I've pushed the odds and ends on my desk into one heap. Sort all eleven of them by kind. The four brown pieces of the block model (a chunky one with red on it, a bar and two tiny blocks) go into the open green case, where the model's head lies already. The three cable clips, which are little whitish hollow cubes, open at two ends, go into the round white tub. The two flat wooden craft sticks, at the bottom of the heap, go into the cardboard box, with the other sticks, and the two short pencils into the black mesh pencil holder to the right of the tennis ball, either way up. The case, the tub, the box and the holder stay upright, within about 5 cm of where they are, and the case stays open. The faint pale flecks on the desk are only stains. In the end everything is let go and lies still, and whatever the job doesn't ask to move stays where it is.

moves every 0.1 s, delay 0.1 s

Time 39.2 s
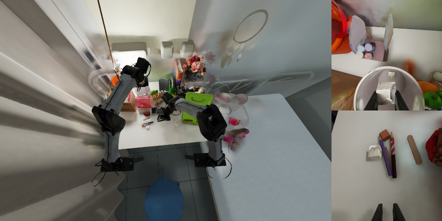C565 R489673311440573468483527595016 L457639372482585549597508522022

R482496505500499507500 L503492506503501499490
R482496505500499507500 L503493505503501499490
R483496504499499507500 L503494503
R483496505499499506500 L503494503
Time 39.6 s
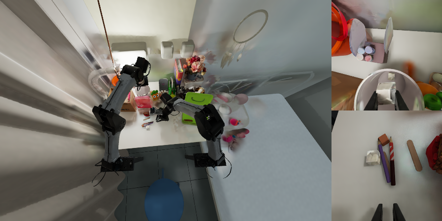C565 R486674311439572467482528594016 L457639373482585549597508521022

R486496505500499506500 L502494503
R489495504500500505500 L502494503
R491493504500500505500 L502496502
R492493503500500505500 L502497502
